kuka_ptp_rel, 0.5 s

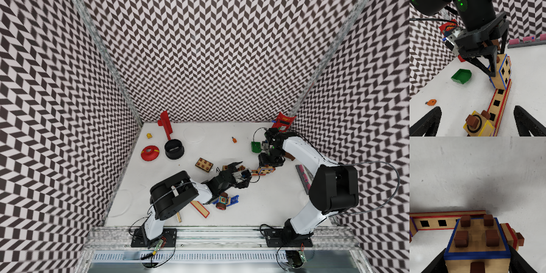R joints 6 102 79 -67 0 5, 317 -269 87, -1 0 -100, 2 -100 0, 64. L joints -59 116 49 59 -3 23, 280 -139 115, 56 -82 -15, -79 -47 -39, 85. Camera -44 66 797, 63 1 -78, 0 -100 -1

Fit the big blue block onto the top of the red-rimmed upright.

R: PTP_REL {A1 -0.09, A2 0.10, A3 -1.16, A4 1.29, A5 0.00, A6 -0.10}
R: GRIP(22.7)
L: GRIP(85.3)
